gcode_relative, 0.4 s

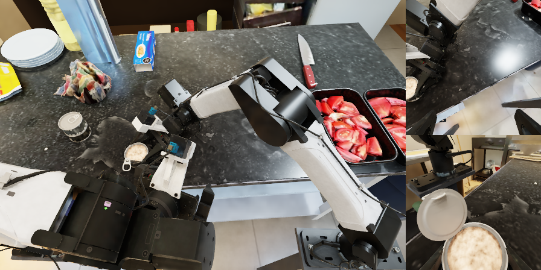R 221 186 24, -62 74 -24, 77 64 -2, 64. L 95 44 144, 73 -27 -63, -35 -94 -2, 94. Camera -80 -1 562, 56 3 -83, 3 -100 -1

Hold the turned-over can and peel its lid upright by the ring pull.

T1 G91 G1 X-0.3 Y0.3 Z0.4 A0.0 B0.0 C0.0 S23.1
T2 G91 G1 X0.0 Y-0.3 Z0.2 A0.0 B0.0 C0.0 S94.6
